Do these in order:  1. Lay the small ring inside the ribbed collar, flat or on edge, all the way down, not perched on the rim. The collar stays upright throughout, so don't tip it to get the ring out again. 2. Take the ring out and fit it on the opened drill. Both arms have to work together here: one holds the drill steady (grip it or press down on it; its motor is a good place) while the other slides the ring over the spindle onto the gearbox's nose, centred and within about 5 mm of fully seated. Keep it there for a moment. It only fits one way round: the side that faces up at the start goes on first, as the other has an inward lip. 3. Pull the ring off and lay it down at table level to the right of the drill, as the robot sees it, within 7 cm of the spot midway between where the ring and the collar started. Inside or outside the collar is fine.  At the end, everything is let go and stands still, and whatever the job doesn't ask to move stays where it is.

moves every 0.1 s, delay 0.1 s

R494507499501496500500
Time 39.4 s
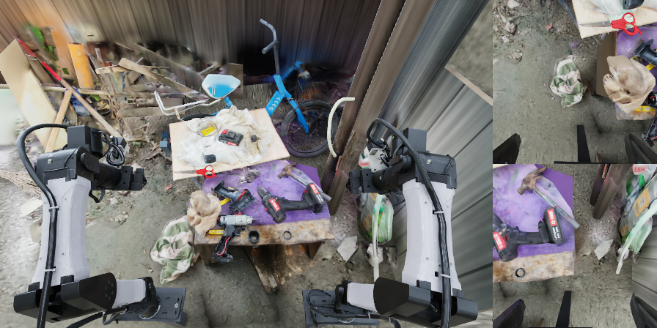C549 R587637348500588547600501499092 L408636353499587549600502500092

R489514497501493501500
R474529493504483502491
R459538490507474504491
R446547485508467506488
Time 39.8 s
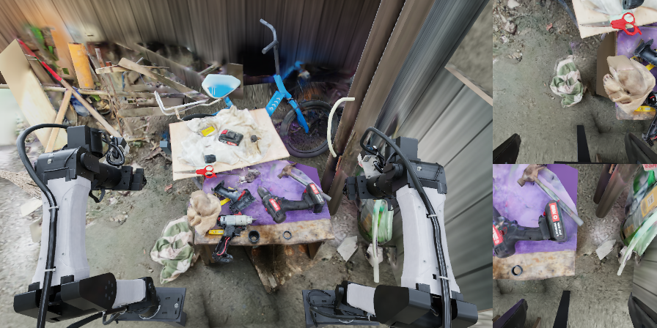C549 R583649347494588547599501511084 L408636353499587549600502500092

R442550485509463507492
R440552485509462508488
R440553484509461508492
R440553483510461508488
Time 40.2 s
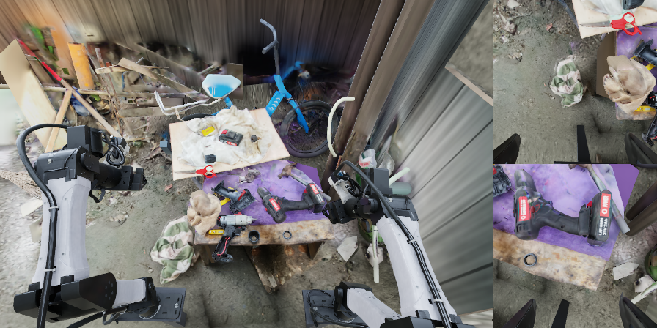C549 R566669344472583548589503546068 L408636353499587549600502500092

R440553482510461509492
R441552482509463509489
R443552482509465509492
R456547487505475507500
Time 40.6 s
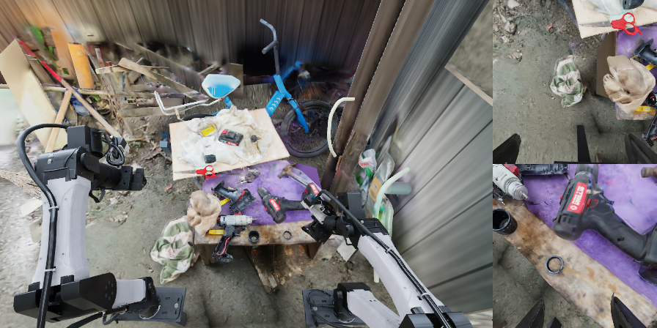C549 R548688342450575544565499576053 L408636353499587549600502500092

R468543490500485505500
R480529495499492504500
R486519496498496503500
R490509497498498503500
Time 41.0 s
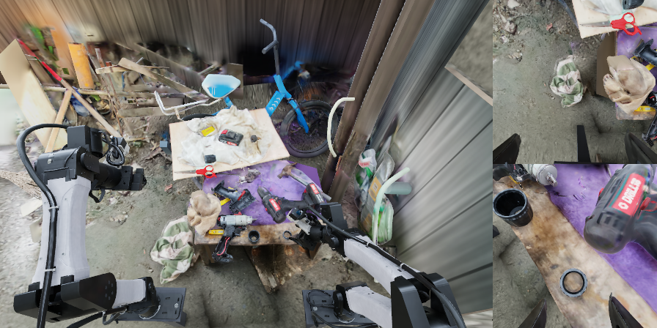C549 R541701341444573538555499584053 L408636353499587549600502500092

R492502497498499503500
R495499498499499503500
R495499498499499503500
R495499498499499503500
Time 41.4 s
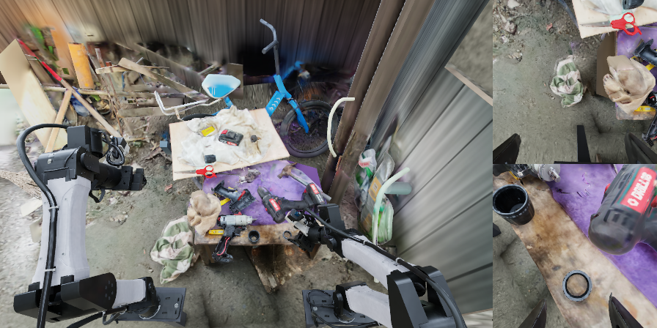C549 R540702340443573537555499584053 L408636353499587549600502500092

R495499498499499503500
R495499498499499503500
R496499499
R498499499
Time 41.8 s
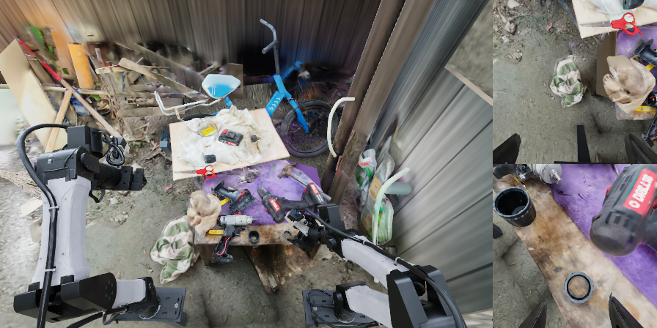C549 R539702340442572537554501584053 L408636353499587549600502500092

hold
hold
hold
hold
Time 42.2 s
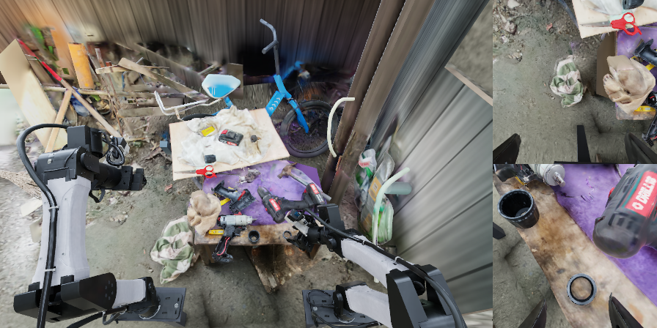C549 R539702340441572536554502584053 L408636353499587549600502500092

R499502502
R498505504
R495513506
R494519507
R496521504
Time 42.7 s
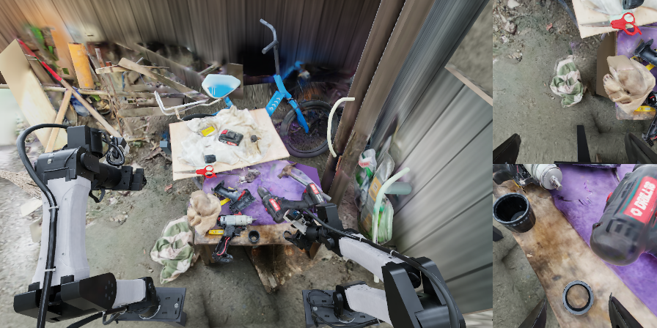C549 R537704343440571537553501585053 L408636353499587549600502500092

R499519501498502498500
R501514501499502498500
R502511501499502498500
R503507501499502497500
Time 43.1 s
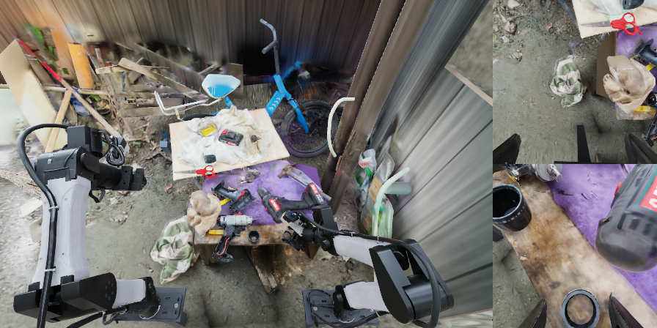C549 R536709343439571536553503585053 L408636353499587549600502500092

R503505501500502497500
R503503502500502497500
R504503502500502497500
R504503502
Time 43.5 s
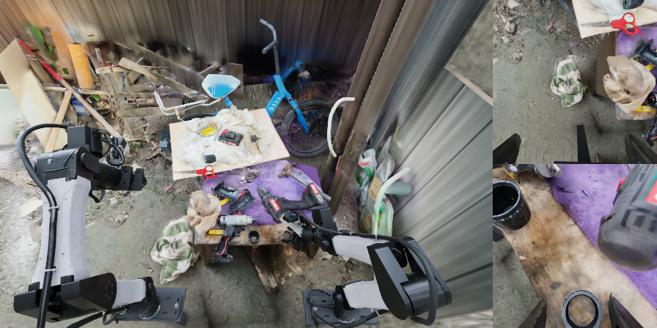C549 R536709343439571536553503585053 L408636353499587549600502500092

R504503502
R503502502500501498495
R502501501500501499495
R501501501500500499492
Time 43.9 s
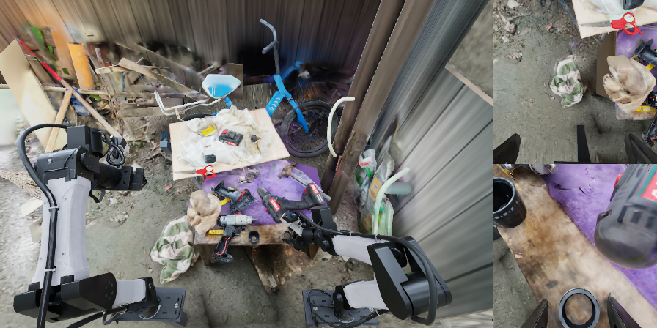C549 R536710343441572536554502584048 L408636353499587549600502500092

R501500501500500500492
R500500500500500500492
R500499501501500500492
R500499500501500500492
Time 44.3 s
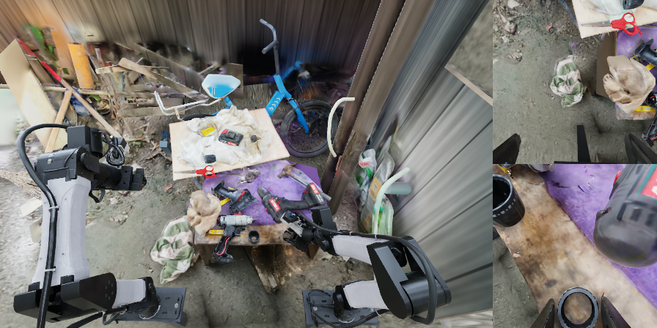C549 R537710343441572537554502584035 L408636353499587549600502500092

R500499500500500500492
R500499500500500500492
R500499501501500500495
R500499501501500500506
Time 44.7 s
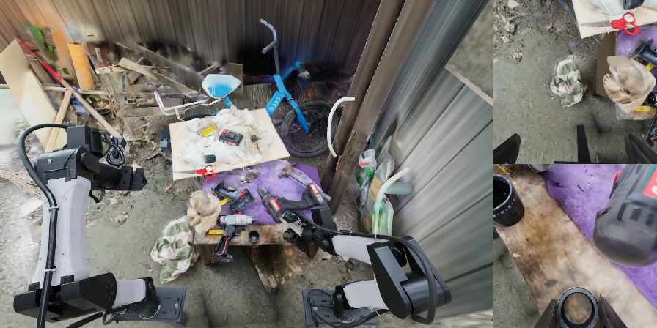C549 R537710343441572537554502584035 L408636353499587549600502500092

hold
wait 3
R500493500 L506503500501505499500
R500487500 L511505500502510499500
R498469501500499501500 L525510500505524497492
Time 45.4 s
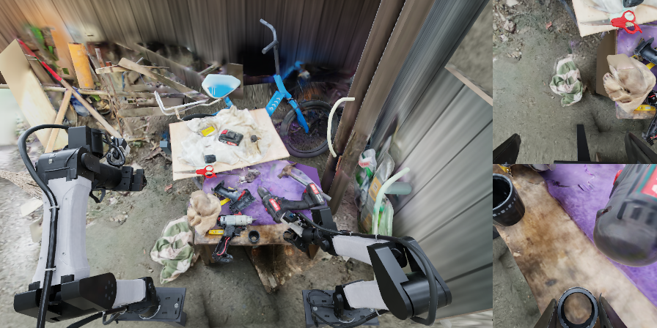C549 R537710340442574534555504584035 L409640353502588547600501496090

R495453506 L538510499510535496492
R476438515496492508500 L550511497514545495490
R459433517488487513500 L556510497517550494494
R440438514478481519500 L559511497520552493491
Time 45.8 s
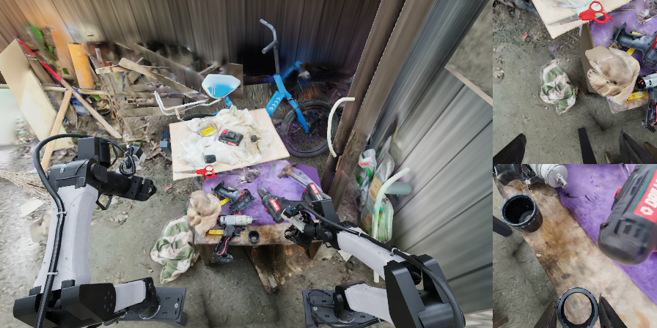C549 R534696342440576524551513585035 L419646352522584550593497463079

R430444510471479523500 L559511497522553493493
R427448507467481525500 L560510495524553492490
R428447506466483525500 L560508495526552491493
R442453504473488522500 L560508494529551489491
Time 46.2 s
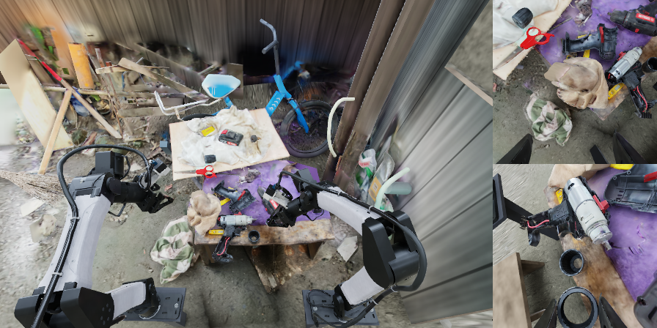C549 R513683344427566484529552581035 L436654353553572545563501423067

R456461505480492519500 L559507492530549488493
R474473502488496514500 L558508491531548486490
R484481503494499510500 L557509491531546485493
R491487501496500507500 L556511491531544483491
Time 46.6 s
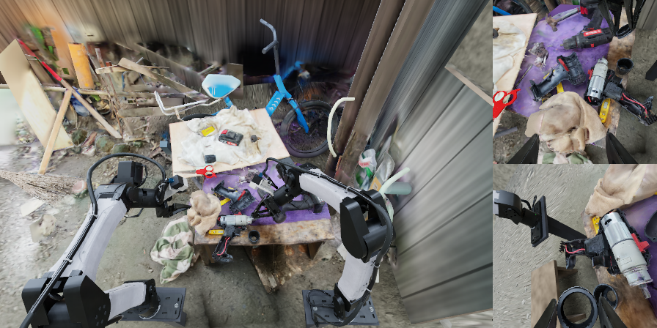C549 R504676345421554471517565574035 L453660352578554531522522405055

R493489501496500505500 L556510489532543481493
R494490502497499505500 L554510488532541478490
R494491502498499505500 L553510487531540476493
R495493502499499504500 L553509485528536476491
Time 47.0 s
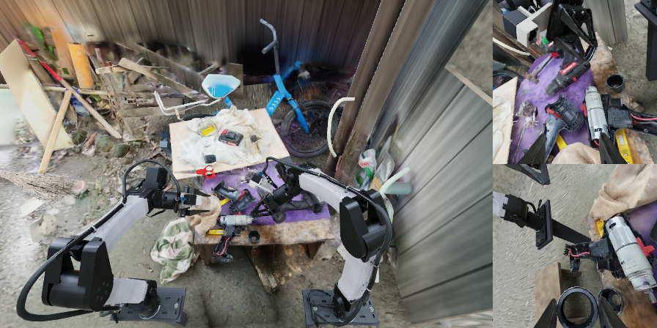C549 R502674345419550470515567572035 L474668352596529504487556418041

R497497501 L554508484527533476494
R498498501 L548504481515522483500
L541503480502514490500
L528501483491506496500
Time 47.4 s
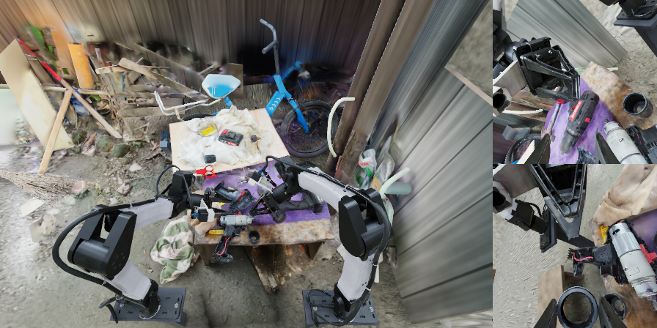C549 R501673345418549469513568572035 L489670349598513488482580442037

L519503489487503498500
L509504495488500500500
L504505498489500501500
L501503499493500501500
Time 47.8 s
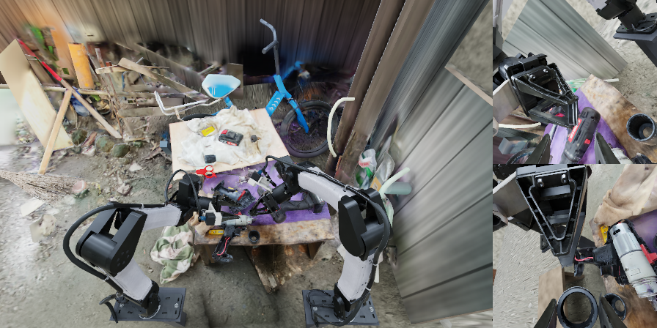C549 R501673345418548469513568572035 L494670346598510485482575436037

L501501499496500501500
hold
hold
hold
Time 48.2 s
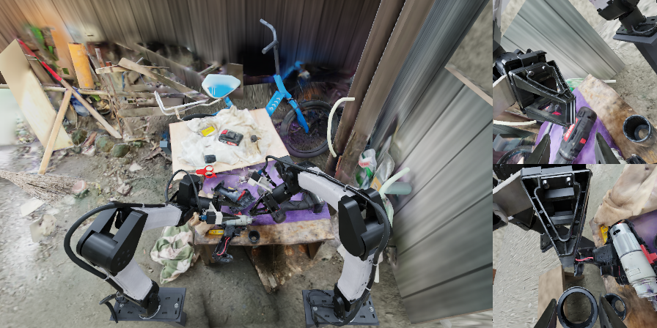C549 R501673345418548469513568572035 L494671346598511485482573434037

hold
hold
hold
hold
